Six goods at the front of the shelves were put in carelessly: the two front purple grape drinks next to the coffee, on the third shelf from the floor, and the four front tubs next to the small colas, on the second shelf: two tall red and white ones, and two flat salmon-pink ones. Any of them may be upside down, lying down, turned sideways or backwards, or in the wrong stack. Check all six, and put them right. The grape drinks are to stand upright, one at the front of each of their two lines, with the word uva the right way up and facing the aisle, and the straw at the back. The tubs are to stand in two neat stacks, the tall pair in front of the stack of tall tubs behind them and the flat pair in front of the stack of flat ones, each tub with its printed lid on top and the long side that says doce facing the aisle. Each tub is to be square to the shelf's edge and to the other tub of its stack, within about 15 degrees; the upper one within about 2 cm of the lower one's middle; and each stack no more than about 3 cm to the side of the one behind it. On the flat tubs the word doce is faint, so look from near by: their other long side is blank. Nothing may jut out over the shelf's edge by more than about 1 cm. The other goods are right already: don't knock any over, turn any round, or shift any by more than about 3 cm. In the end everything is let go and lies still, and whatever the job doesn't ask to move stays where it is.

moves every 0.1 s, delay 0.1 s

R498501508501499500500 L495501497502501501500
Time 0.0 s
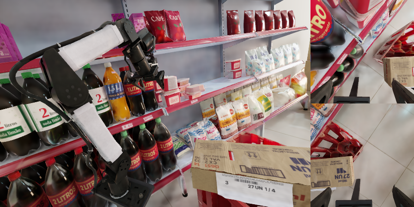C516 R628528322520590539588501453092 L494524390522588542590499456092

R496502516503497500500 L491502493503503502500
R491503529505495501500 L486499491507504500500
R488504538506494502500 L484492491511505497500
R486505539507495503500 L484490492512505497500
R483505539507495503500 L489487496511504495500
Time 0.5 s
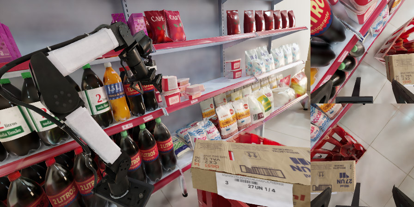C516 R624530334518587546592501461092 L489525386525585546587500451092

R480505540507495503500 L495485500510504493500
R479504541508494503500 L498484502510503491500
R479505540507494504500 L500486501507503492500
R477506539507494504500 L501488500505503494500
R476505539507494503500 L502489500504503495500
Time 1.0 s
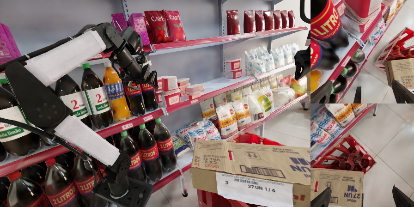C516 R618531349513583555595504470092 L488522386533578553586498449092

R474505538507494503500 L502492500504502496500
R473505538508494502500 L501493500503501497500
R473505537507494502500 L500494500503501497500
R472506535507495502500 L500494500502501498500
R472506534507495501500 L500494500502501498500
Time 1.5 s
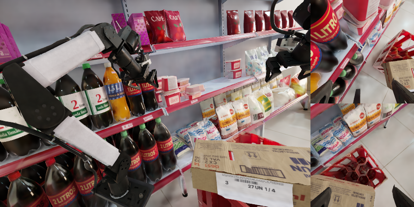C516 R607533365507576565598506482092 L489521387535577553585497448092

R472506533507495501500 L500494500
R471505532507496500500 L499494500
R471506532507496500500 L500495500
R471506530507496500500 L500497500
R470506529507496500500 L500498500
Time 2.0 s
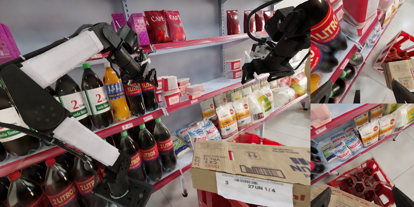C516 R594534380500567574600507494092 L489520386537576554585496448092

R469505528507497499500
R468505528507497499500
R467505526508497499500
R467505525508497499500
R466506524508497499500
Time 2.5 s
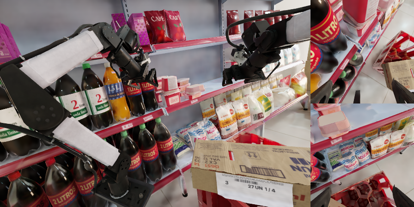C516 R578535393495556583600504504092 L489520386537576554585496447092

R465505523509497499500
R464505521509498499500
R464505519509498499500
R464504517510498500500
R463504516510499500500
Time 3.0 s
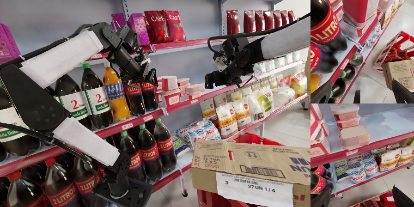C516 R562534402489541590599500511092 L489520386537576554585496447092

R462505514510499500500
R461505512510499500500
R461505510511500500500
R462505508511500500500
R461505505511501500500
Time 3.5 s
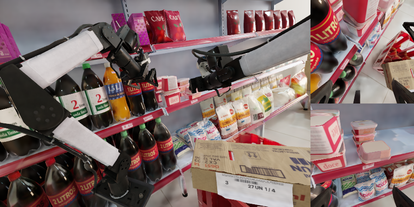C516 R545533406485525596599499516092 L489520386537576554585496447092

R461505502512501500500
R462504500512501500500
R463506497512502500500
R467506495511503501500
R472507494509504501500
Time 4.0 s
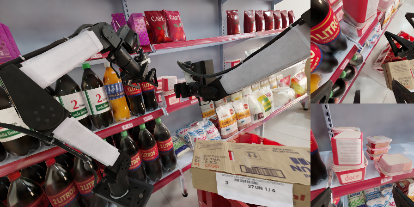C516 R527532406483504598598498517092 L489520386537576554585496447092

R481508495506504500500
R487506501505504500500
R490504506505503501500
R490502508504503501500
R489497508504502502500
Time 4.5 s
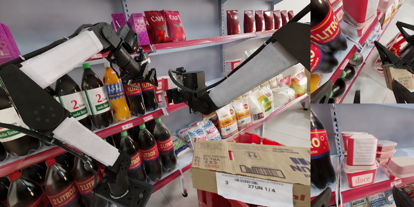C516 R521536406485498599599497515092 L489520386537576554585496447092

R490487506506501503500
R493481507506501503500
R495482509505501503500
R495484511504501502500
R496488512503501502500
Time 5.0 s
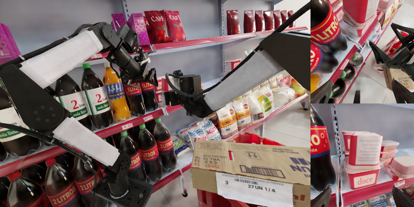C516 R518535408486495599599497514092 L489520386537576554585496447092

R498490509502501502500
R499490506502501502500
R499489505503500502500
R499489505503500502500
R498489505503500502500
R498489504503500502500
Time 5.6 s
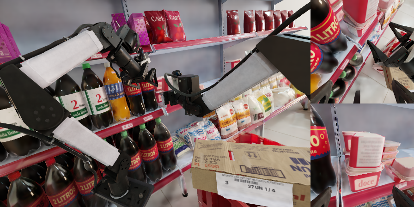C516 R518535409486495599599497514092 L489520386537576554585496447092

R499491503
R499494502
R499496501
hold
hold
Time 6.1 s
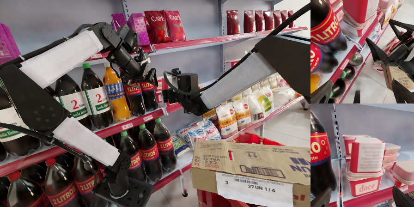C516 R517533410486493599599498514092 L489520386537576554585496447092

hold
R500498503
R501497506
R502494513
R504493519499499500500
R505494524
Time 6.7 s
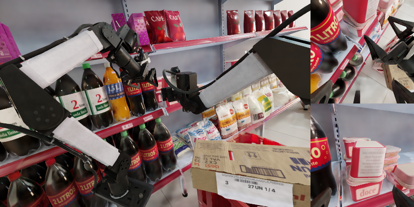C516 R517531413486492599599499514092 L489520386537576554585496447092

R505495526499498500500
R500498527
R497501528499497500500
R495503528
R495503528
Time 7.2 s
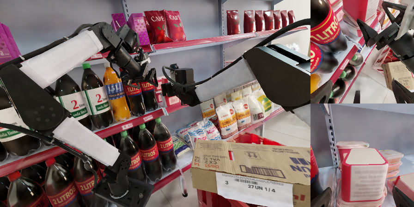C516 R517528425486492599599498514092 L489520386537576554585496447092

R496502527
R497501527
R499502521
R500503515
R501504508
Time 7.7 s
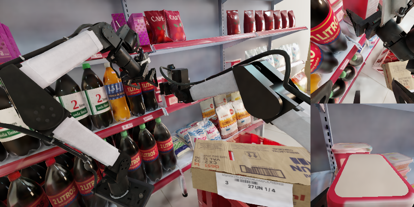C516 R515528435485492599599498515092 L489520386537576554585496447092

R501503504
R501503502
R501504502
R501505502498499500460
R501505502498499500460
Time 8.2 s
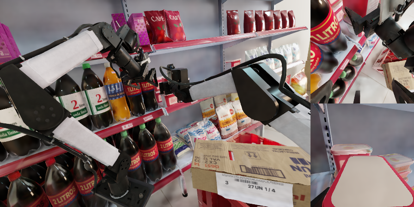C516 R515528435485492599599498515077 L489520386537576554585496447092

R500505502498499500477
R500505501498499500476
R500505501499499500476
R500501500
R500497500
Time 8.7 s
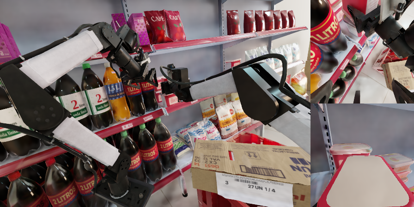C516 R515528436484492598599498516077 L489520386537576554585496447092

R501487498
R501477495
R501468493
R502459491
R502457490503501502490
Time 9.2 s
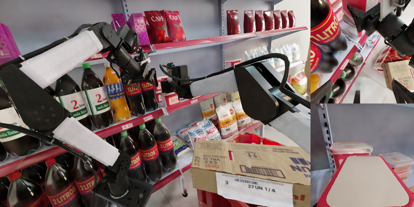C516 R515527436483499599599496517077 L489520386537576554585496447092

R502455489505501503490
R502455490507501504490
R503456490508502504490
R503457490508502504490
R503457490508502504490
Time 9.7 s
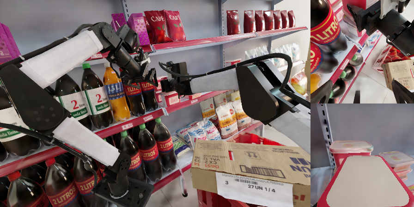C516 R515526436483501599599496517077 L489520386537576554585496447092

R503457490508501504490
R503457490508501504490
R504458491508501504490
R505459492508502504490
R504460492508501504490
R504464492507501503490
R502471492505500502490
R502475493504500502490
R501478493504500502490
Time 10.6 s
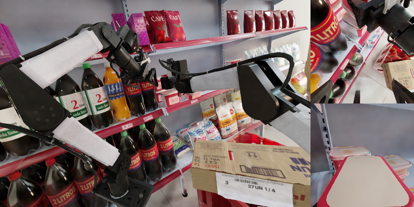C516 R516522435485498599599497515077 L489520386537576554585496447092

R501483495503500501490
R499491497
hold
R498508502
R499511503
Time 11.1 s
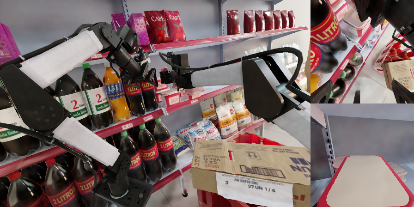C516 R517514433485493599599499515077 L489520386537576554585496447092

R499510503
R499510503
R501509496
R502507490
R506506477
R510501465
R510496465
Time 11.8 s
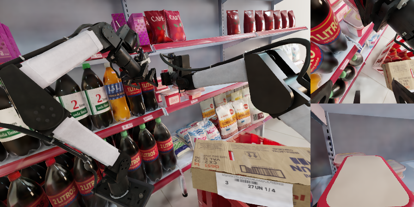C516 R518516427484495599599498516077 L489520386537576554585496447092

R511492463
R512495461500500498490
R511505469499500497490
R509509479500498492490
R508512486502496487490
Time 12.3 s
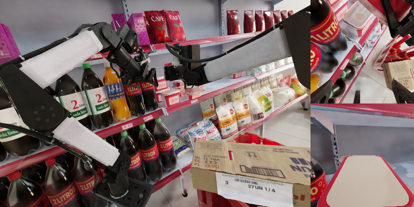C516 R522507414484489598599498516077 L489520386537576554585496447092

R506516494503494481490
R504515498505492476490
R506513502507491474490
R507512502509491473490
R506512500510491473490 L502500499498498499500
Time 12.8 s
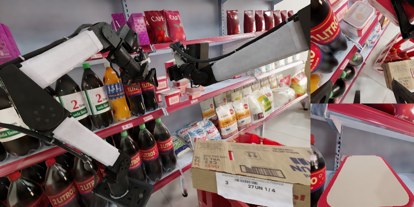C516 R525506412473484595593471522077 L489520386537575554585496447092

R503513497510491473490 L503500497496497497500
R502515496511491473490 L507501493491494493500
R502517496511491473490 L510503489486491491500
R504519496511491473490 L514504487483488489500
R505522495511492473490 L516503487482487487500
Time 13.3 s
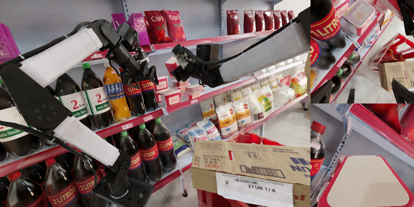C516 R527505412458478588578441523077 L491519384539578550589483457092

R505523494512492474490 L516502489481485487500
R505524493513493474490 L517502490480484487500
R505525493513493474490 L519502491480484487500
R506528493513493474490 L519502491480484488500
R507530492513493475490 L520501492480483488500
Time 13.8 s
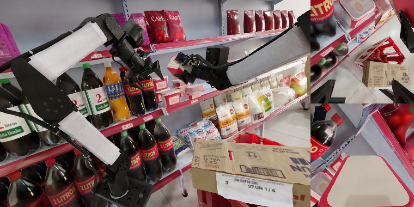C516 R529507410445475580558420515077 L496518381542581541591464477092

R508533492513493475490 L521501493480483489500
R509536492513494475490 L522502495479483489500
R509539492513494476490 L522502496479482490500
R509542491513494476490 L523502497479482490500
R510545491512494476490 L525502497480482490500
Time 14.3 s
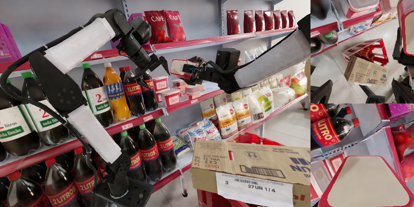C516 R533510406432475569533406498077 L505516381546582533586450506092

R511550491512494477490 L526503498480482491500
R512551491513494477490 L527503499479482491500
R512554491512493478490 L528504501479482491500
R513560491511493478490 L528505502479482492500
R514565491511493479490 L530505503479482492500
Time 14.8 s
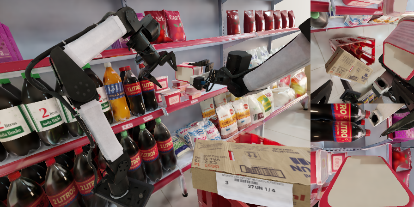C516 R538515399420478555507404471077 L516515383551582525573443538092

R515570491510493479490 L531506504479482492500
R516574491509493480490 L532508505479482492500
R515577493507494482490 L531508505481483493500
R512572497502496486490 L525507504485487495500
R509566501497497490490 L522509503488491496500
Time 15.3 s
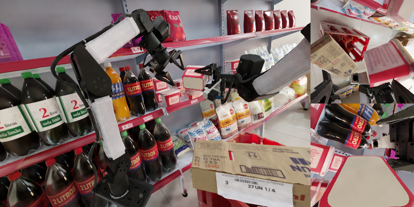C516 R542524392411484543491414449077 L526516387553582520558447563092

R508559503495499494490 L520511502490493497500
R508555504493500496490 L519513501492495498500
R509555506491501497490 L517514501492496499500
R509555508490502497490 L514514500493497500500
R509553510489502498490 L512517499494498502500
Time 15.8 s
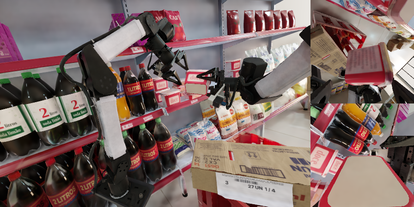C516 R543526390409486539488419443077 L531517388556580519550448569092

R508551510488503499490 L511518499495499502500
R507550510487503500490 L511520498495500503500
R507549511487503500490 L509523498495500504500
R507549511487503500490 L508523497495500504500
R506543510488503500490 L506521497495500504500
